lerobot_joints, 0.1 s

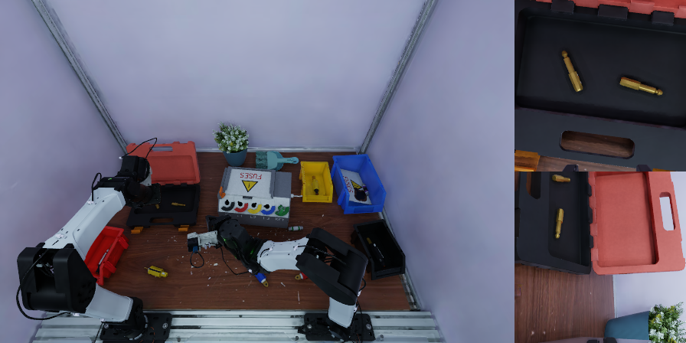R joints 60 103 49 37 16 -68, 288 102 145, 70 66 -28, 40 -3 92, 5. L joints -2 87 71 -47 -5 -10, 367 309 157, 47 8 -88, 17 -99 0, 34. Camera -117 -69 877, 64 1 -77, 0 -100 -1
{"right_j1.pos": 60.4, "right_j2.pos": 102.9, "right_j3.pos": 49.4, "right_j4.pos": 36.9, "right_j5.pos": 15.5, "right_j6.pos": -68.4, "right_grip.pos": 6, "left_j1.pos": -1.9, "left_j2.pos": 87.1, "left_j3.pos": 70.8, "left_j4.pos": -46.6, "left_j5.pos": -5.4, "left_j6.pos": -10.1, "left_grip.pos": 37}

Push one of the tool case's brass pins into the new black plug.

{"right_j1.pos": 58.0, "right_j2.pos": 99.7, "right_j3.pos": 50.1, "right_j4.pos": 24.2, "right_j5.pos": 14.0, "right_j6.pos": -53.7, "right_grip.pos": 9, "left_j1.pos": -1.9, "left_j2.pos": 87.1, "left_j3.pos": 70.8, "left_j4.pos": -46.6, "left_j5.pos": -5.4, "left_j6.pos": -10.1, "left_grip.pos": 37}
